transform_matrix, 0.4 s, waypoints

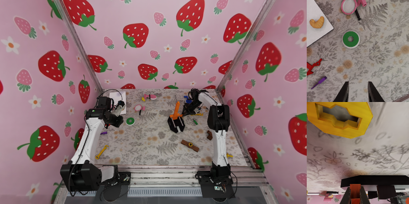R 437 -181 36, -12 49 -86, -97 -24 0, 13. L 287 275 203, 40 -22 -89, -45 -89 2, 29. Camera -118 62 886, 63 0 -78, -1 -100 -1
right matrix: 0.205 -0.972 -0.115 0.437 -0.837 -0.235 0.494 -0.181 -0.507 -0.005 -0.862 0.036; gripper: 0.013
left matrix: 0.799 -0.453 0.396 0.287 -0.395 -0.891 -0.224 0.275 0.454 0.023 -0.890 0.203; gripper: 0.029

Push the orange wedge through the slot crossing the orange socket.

right matrix: 0.199 -0.972 -0.122 0.433 -0.836 -0.233 0.497 -0.168 -0.511 0.003 -0.859 0.034; gripper: 0.000
left matrix: 0.799 -0.452 0.396 0.287 -0.394 -0.892 -0.224 0.275 0.454 0.023 -0.890 0.203
